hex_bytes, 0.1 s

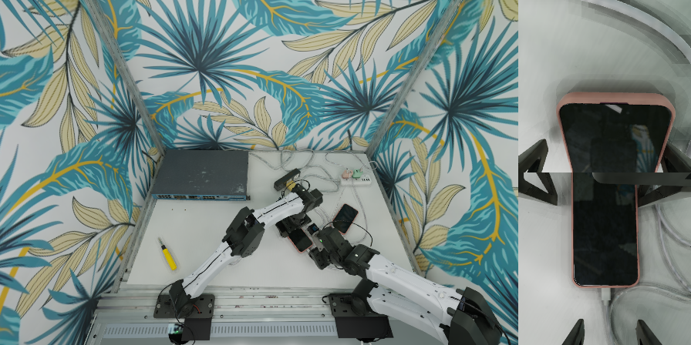R 229 847 283, -26 88 41, 85 0 53, 42. L 149 880 387, -5 100 -4, 85 7 53, 93. Camera 897, 1 78 62, 100 -1 0

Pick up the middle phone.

7FC7FC8128008008008E87FE803810800800800000
